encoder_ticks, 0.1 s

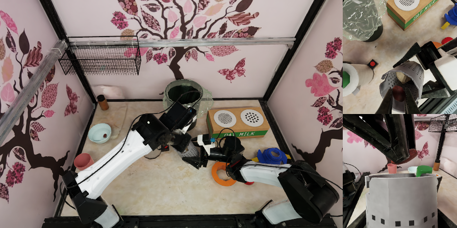R joints 32 85 29 54 -47 0, 247 0 222, 18 98 -2, 98 -18 -1, 76. L joints -51 90 103 -69 -5 -9, 251 18 304, 43 -35 -83, -64 -76 -1, 17. Camera -132 62 905, 65 0 -76, -2 -100 -1
2414,3014,2377,2664,1514,2045,76,1469,3077,3219,1261,1986,1948,17

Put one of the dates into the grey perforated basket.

2414,3014,2377,2664,1514,2045,35,1469,3080,3225,1259,1986,1948,13
